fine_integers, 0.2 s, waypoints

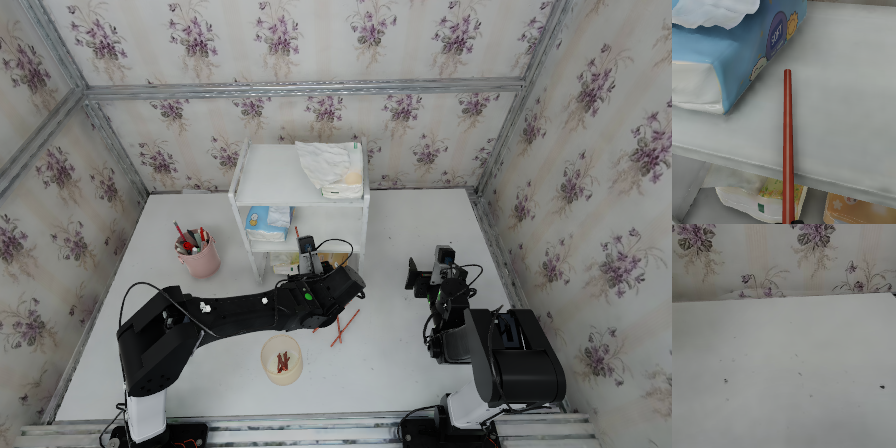R 367 -313 126, 98 -3 -19, -4 -100 -4, 93. L 350 2 166, 91 25 -34, 25 -97 -3, 2. Camera -128 -65 875, 64 -1 -77, -2 -100 0
36718,-31283,12591,-24145,850,-19940,9340,34991,198,16583,-24220,-2821,-16912,217

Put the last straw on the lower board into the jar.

36729,-31280,12616,-24137,851,-19951,9340,30221,539,17068,-25119,-3026,-15199,0
